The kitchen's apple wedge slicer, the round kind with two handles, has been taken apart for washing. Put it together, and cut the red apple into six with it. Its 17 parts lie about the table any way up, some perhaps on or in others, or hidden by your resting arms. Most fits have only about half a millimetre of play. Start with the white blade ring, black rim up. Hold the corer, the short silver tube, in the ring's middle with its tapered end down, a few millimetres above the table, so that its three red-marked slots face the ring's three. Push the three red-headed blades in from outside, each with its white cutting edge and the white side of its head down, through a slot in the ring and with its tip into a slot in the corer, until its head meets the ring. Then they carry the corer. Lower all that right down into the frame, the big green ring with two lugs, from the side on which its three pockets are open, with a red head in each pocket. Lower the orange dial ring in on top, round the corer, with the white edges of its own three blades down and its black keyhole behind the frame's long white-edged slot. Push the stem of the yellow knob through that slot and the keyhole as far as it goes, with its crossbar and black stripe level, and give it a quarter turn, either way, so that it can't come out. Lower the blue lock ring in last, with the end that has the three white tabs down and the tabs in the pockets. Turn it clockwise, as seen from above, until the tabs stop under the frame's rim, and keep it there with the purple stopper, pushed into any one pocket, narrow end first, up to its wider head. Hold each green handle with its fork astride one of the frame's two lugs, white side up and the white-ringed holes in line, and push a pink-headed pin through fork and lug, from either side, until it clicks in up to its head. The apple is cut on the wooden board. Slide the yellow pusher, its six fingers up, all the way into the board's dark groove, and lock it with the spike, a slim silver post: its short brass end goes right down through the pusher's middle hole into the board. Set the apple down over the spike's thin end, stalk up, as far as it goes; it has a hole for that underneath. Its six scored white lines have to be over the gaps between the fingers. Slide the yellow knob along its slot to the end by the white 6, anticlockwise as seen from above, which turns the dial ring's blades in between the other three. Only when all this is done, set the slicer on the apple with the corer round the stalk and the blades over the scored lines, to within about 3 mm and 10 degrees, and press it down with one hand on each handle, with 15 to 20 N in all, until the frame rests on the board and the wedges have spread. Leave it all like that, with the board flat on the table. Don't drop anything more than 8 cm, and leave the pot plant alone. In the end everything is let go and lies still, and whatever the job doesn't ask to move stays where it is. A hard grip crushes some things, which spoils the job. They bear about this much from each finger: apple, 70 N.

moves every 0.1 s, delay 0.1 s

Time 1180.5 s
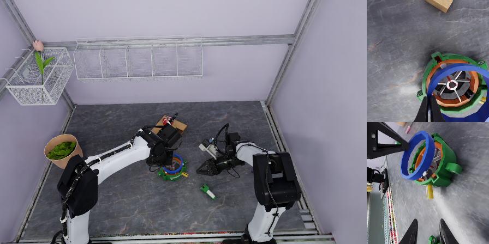C551 R513706349415552494540571558029 L475704359501596526600501495005

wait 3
L501498501
R490505504501500501500 L502501502502501500496
R479510509501501502500 L503503504
R472516507500500502500 L502506503
R468521502498499502500 L502508502
R473523500496500501500 L502507502
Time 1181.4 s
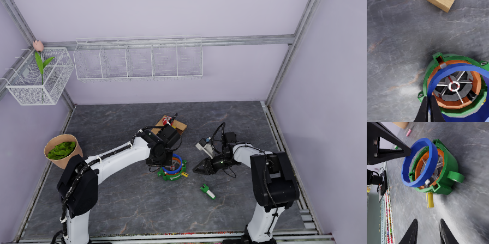C551 R508707351414551495538570561029 L474705359500596527600501495005

R478523499496500500500 L503503503
R482520498496500499500 L504499504
R484519495496499499500 L504499504
R489517495496500499500 L503499503
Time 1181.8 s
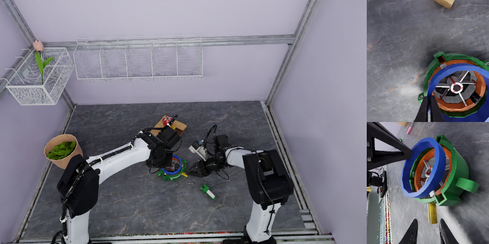C551 R502711350414550493537571560029 L474707359500596527600502495005

R494516496496500498500 L502500502
R496513498497501498500 L502500501
R497512498497500498500
R497512498497500498500
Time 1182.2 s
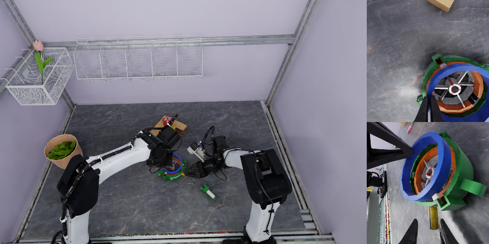C551 R500712349414550492536572559029 L475706359501596528600501495005

R497513497497500498500
R498511498
R499507499
R500504500
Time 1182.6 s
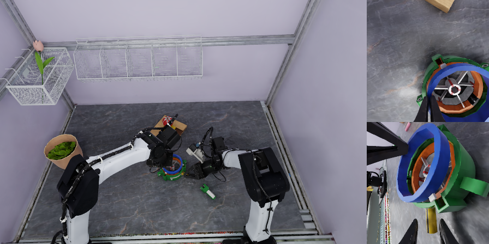C551 R499714348414550491537574557029 L475706360501596528600501495005

R501503501
R501502500
hold
hold
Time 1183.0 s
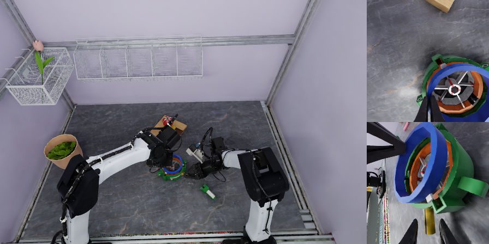C551 R500715349414551491537573557029 L475706360501596528600501495005

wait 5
L499500499
hold
hold
hold
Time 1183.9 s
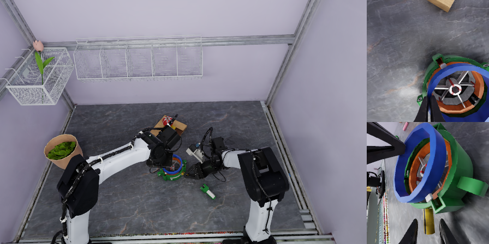C551 R500715349414551491538573557029 L475707359501596528600501495005

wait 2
L500501500
L500503500
L500504500
L500505501
L501505502
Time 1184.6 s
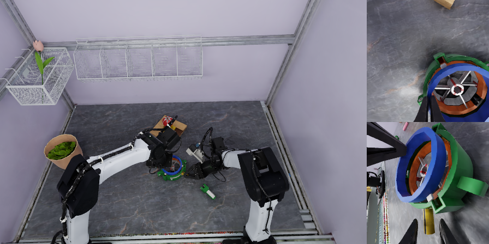C551 R500715349414551491538573557029 L474708359500596527600501495005

L502505502
L501506500
L501507500
L501506500
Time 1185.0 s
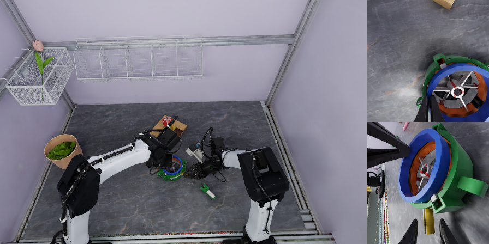C551 R500715349414551491538573557029 L474709359501596528600501495005

L501504500
L500503500
L500503500
L500503500
L501503500
L501503500
L501502500
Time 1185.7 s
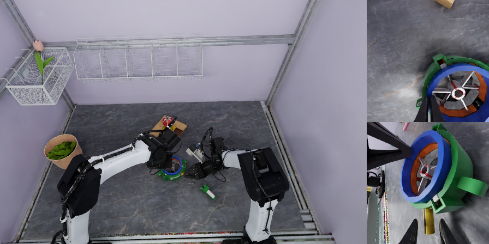C551 R500715349414551491538573557029 L474710359501596528600501495005

hold
hold
hold
R500500500500500500471
R500500500500500500471
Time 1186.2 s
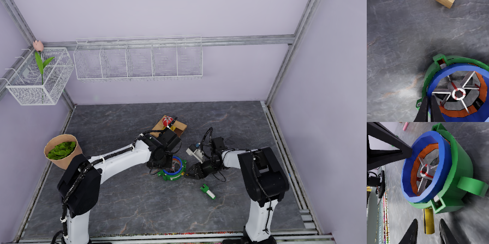C551 R500715349414551491538573557029 L474710359501596528600501495005

R500500500500500500488
R500501500500500500489
R500501500500500500489
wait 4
L500500500500501502496
L500500500499502502496
L500500502499505502496
L500500504500509501496
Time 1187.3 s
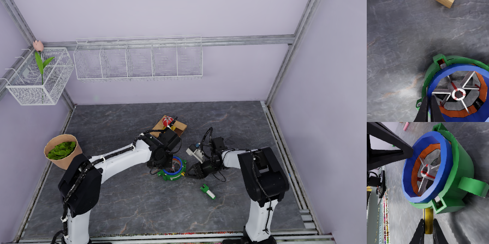C551 R500715349414551491537573557012 L475710359500596528600501494005

L501500503500511501496
L501500503500512501496
L501500502500512501496
L500500502500512501496
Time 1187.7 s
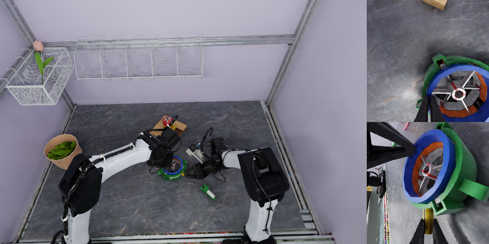C551 R500715348414551491537573557012 L475710361502596528599502486005

L500500502499512501496
L500500501499513501495
R500501502 L499500501499513501496
R500501502 L499500501499514501496
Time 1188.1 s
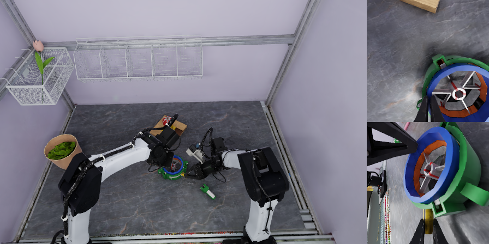C551 R499715348414550490537574556012 L476710362505596528597501477005

R501501503 L499500501499514502495
R501501503 L498500500499514502495
R501501503 L498500500499512502495
R500501503 L497500500499510501495
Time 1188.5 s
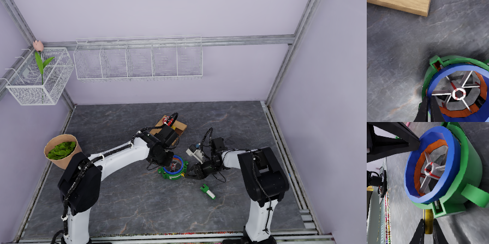C551 R499715348414550490537574556012 L476710363508596527594502467005

R500501503 L497500499499507501496
R501500503 L497500498499505501496
R500500502 L497500498499504502496
R500501502 L497500497499503502496
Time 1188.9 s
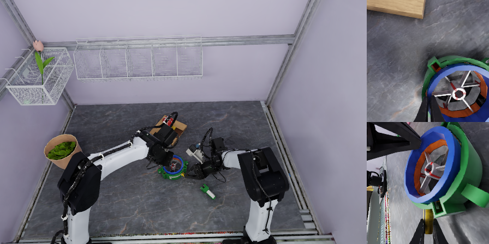C551 R499715348414550490537574557012 L476710364510596527592501462005

R500500502 L496500497499502502496
R500500502 L496500497
L497500497
L497500498
